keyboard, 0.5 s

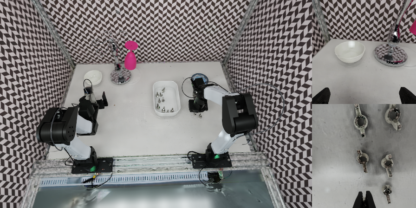R 244 851 483, 0 99 11, 100 0 -2, 6. L -341 769 543, -10 19 98, 99 -3 11, 91. Camera 891, 1 85 53, 100 -1 0

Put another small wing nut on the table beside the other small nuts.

R> x6
